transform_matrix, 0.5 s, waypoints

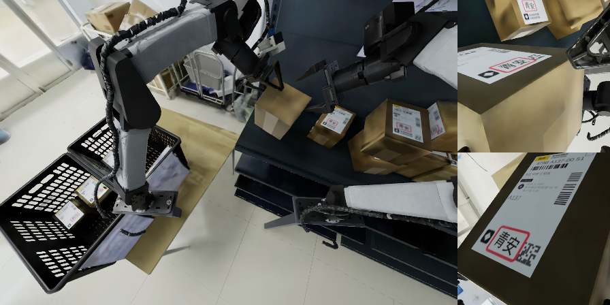R 293 -199 237, 32 62 -72, -61 -44 -66, 87. L 312 -103 246, -18 -75 -63, -69 -36 62, 85. Camera -84 -4 552, 48 5 -88, 5 -100 -3
right matrix: 0.724 -0.613 0.318 0.293 -0.647 -0.442 0.621 -0.199 -0.240 -0.655 -0.716 0.237; gripper: 0.087
left matrix: 0.698 -0.693 -0.182 0.312 -0.554 -0.360 -0.751 -0.103 0.455 0.625 -0.635 0.246; gripper: 0.085

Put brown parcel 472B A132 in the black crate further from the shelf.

right matrix: 0.813 -0.570 0.121 0.297 -0.394 -0.384 0.835 -0.168 -0.429 -0.726 -0.537 0.237
left matrix: 0.756 -0.568 -0.325 0.293 -0.595 -0.389 -0.703 -0.102 0.273 0.725 -0.632 0.233; gripper: 0.084
